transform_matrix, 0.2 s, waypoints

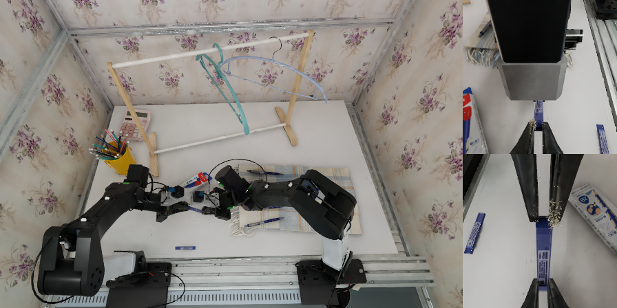R 198 101 49, -8 75 -66, 100 9 -2, 10. L 194 159 102, 7 -81 -58, -100 -9 1, 10. Camera -129 -7 923, 54 1 -84, -1 -100 -2
right matrix: -0.046 0.996 -0.077 0.198 0.656 0.088 0.749 0.101 0.753 -0.016 -0.658 0.049; gripper: 0.010
left matrix: 0.060 -0.996 0.069 0.194 -0.576 -0.091 -0.812 0.159 0.815 0.009 -0.579 0.102; gripper: 0.010

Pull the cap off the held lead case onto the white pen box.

right matrix: -0.054 0.996 -0.076 0.197 0.654 0.093 0.751 0.101 0.755 -0.009 -0.656 0.049; gripper: 0.000
left matrix: 0.062 -0.996 0.061 0.193 -0.578 -0.086 -0.812 0.164 0.814 0.015 -0.581 0.107; gripper: 0.005
